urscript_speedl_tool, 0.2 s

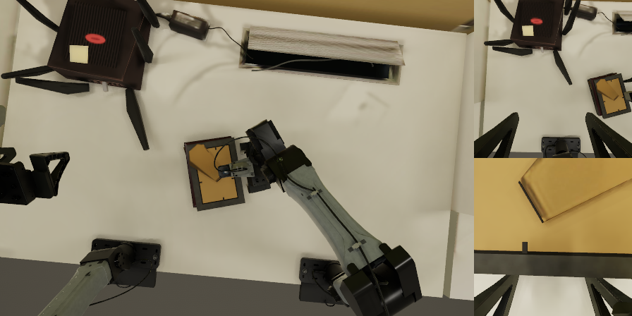R 43 691 -16, -36 93 -10, -18 4 98, 91. L -335 403 11, 5 89 45, 100 -1 -9, 91. Camera 707, 2 100 2, 100 -2 0

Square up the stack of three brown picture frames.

speedl(in_tool([0.030, 0.000, 0.011, -0.01, -0.01, -0.02]), a=5) # right
rq_move(0) # right
speedl(in_tool([0.000, 0.000, 0.000, 0.00, 0.00, 0.00]), a=5) # left
rq_move(2) # left
